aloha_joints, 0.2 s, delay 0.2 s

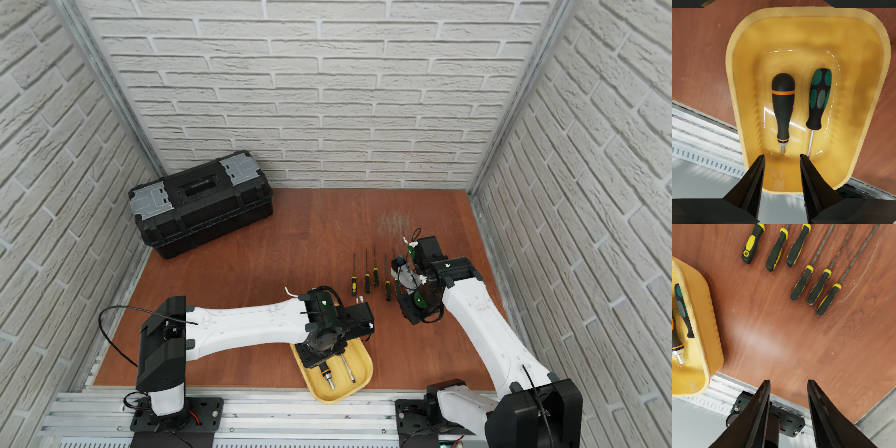R joints 13 68 57 -69 -3 -15, 210 -250 135, 14 8 -99, 47 -88 0, 38. L joints -73 108 89 -71 -5 -102, 118 -26 106, 7 5 -100, 48 -88 -1, 37. Camera -112 -55 888, 62 -1 -79, 1 -100 1
[-1.280, 1.889, 1.547, -1.247, -0.096, -1.773, 0.40, 0.232, 1.186, 0.986, -1.196, -0.045, -0.262, 0.40]

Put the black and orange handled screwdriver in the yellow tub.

[-1.280, 1.894, 1.549, -1.245, -0.086, -1.768, 0.41, 0.232, 1.186, 0.986, -1.196, -0.045, -0.262, 0.41]
